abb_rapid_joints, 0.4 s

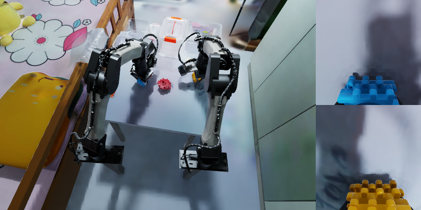R joints 1 130 104 -64 0 -99, 437 -218 24, 0 0 -100, 98 19 0, 49. L joints -22 127 98 -61 0 11, 392 77 20, -1 0 -100, -53 -85 1, 49. Camera -167 -38 828, 46 3 -89, 6 -100 0
T_ROB_R: MoveAbsJ [1.4,130.5,104.0,-63.6,-0.2,-99.5], vmax, fine, tool0;
T_ROB_R: g_MoveTo 48.9;
T_ROB_L: MoveAbsJ [-21.6,127.3,97.7,-61.0,0.3,10.7], vmax, fine, tool0;
T_ROB_L: g_MoveTo 48.6;

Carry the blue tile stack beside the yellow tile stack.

T_ROB_R: g_MoveTo 37.8;
T_ROB_L: MoveAbsJ [-21.7,126.7,97.4,-61.2,0.0,10.6], vmax, fine, tool0;
T_ROB_L: g_MoveTo 37.9;
